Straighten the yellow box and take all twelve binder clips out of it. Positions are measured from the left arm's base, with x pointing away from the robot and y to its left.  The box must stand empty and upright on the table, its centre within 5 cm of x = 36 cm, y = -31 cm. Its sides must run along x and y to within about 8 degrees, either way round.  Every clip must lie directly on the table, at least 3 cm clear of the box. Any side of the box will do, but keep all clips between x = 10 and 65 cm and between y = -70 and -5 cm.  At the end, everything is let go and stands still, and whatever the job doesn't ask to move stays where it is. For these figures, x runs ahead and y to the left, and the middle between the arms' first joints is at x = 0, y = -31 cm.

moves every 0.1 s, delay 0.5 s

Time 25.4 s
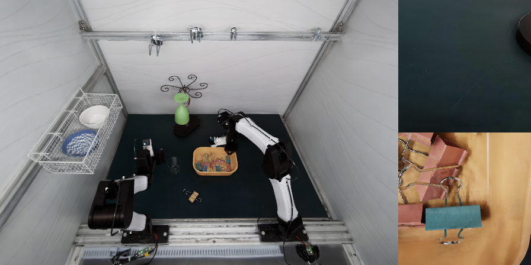C550 R542699382502600501507499600038 L437697382494542590599493510088

hold
hold
R499515503500498500506
R497529504500497500506
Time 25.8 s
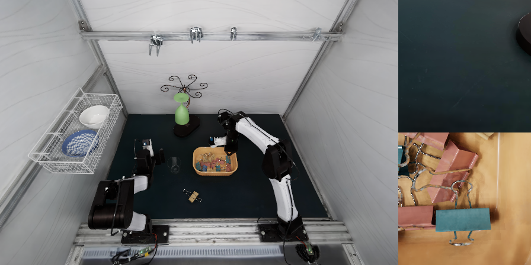C550 R542698380501600499506501600038 L437697382494542590599493510088

R497538503500497500500
R498542501
R499531501
R499520502503499501500
R498510503504499502500
R498505503503499501500
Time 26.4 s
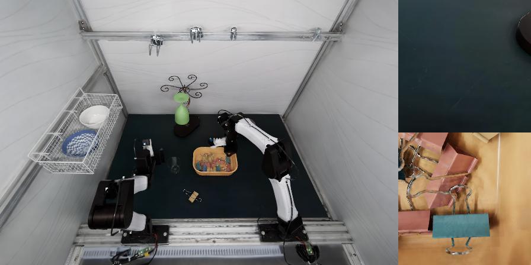C550 R542702381501600498505502600043 L437697382494542590599493510088

R499501502503499501495
R499499502503499501495
R500499501502499501495
R500499500502500501495
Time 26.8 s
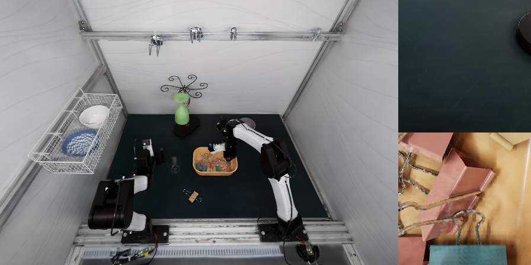C550 R542712379502600496504504600043 L437697382494542590599493510088

R500498500502500500495
R500497500502500500495
R500496500501500500495
R501495499501500500495
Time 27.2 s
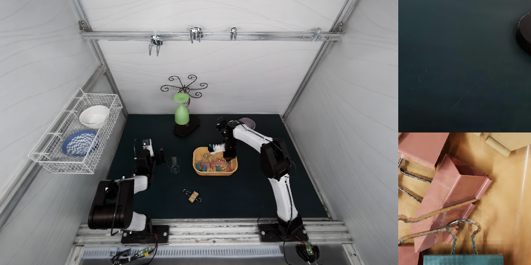C550 R542713380501600497504503600040 L437697382494542590599493510088

R501495499501500500495
R501495499501500500495
R500496500501500500495
R500497501501500500495
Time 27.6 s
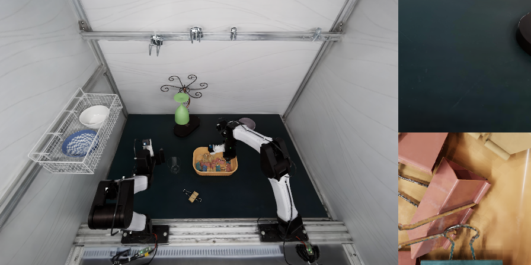C550 R542714380501600498503502600033 L437697382494542590599493510088

R500498500500500500495
R500499500500500500495
R500499500500500500495
R500499500500500500495
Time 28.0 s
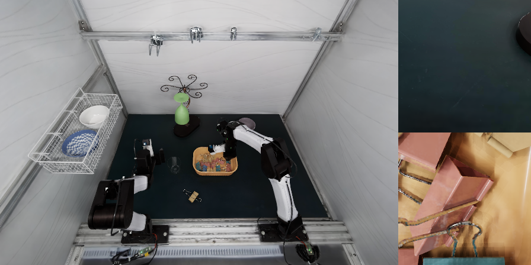C550 R542714380501600498503502600026 L437697382494542590599493510088

R500499500500500500495
R500499501500500500495
R500499501500500500495
R498488502500500500485
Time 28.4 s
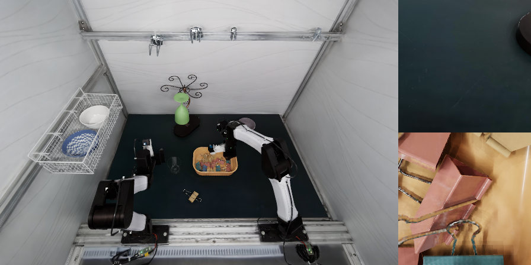C550 R542713380500600498503502600020 L437697382494542590599493510088

R496477503500500500485
R496463504501500500486
R496458502
R499454482498503497490
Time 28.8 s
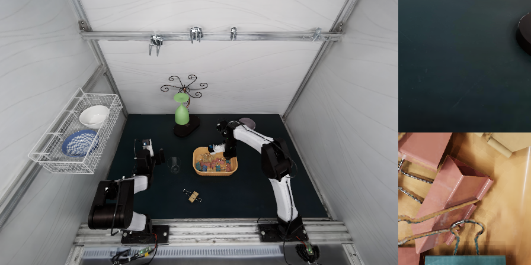C550 R542713380501600498503502600016 L437697382494542590599493510088

R500450464496505494490
R498467438494509490490
R494480424495512488490
R495496414495516487490
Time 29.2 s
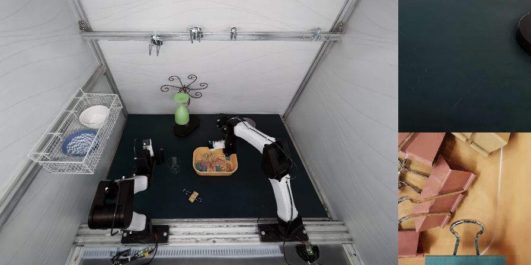C550 R541707382499600500503500600016 L437697382494542590599493510088

R497505414496518486490
R497519423498520486490
R495528430500521487490
R496547453502518490490
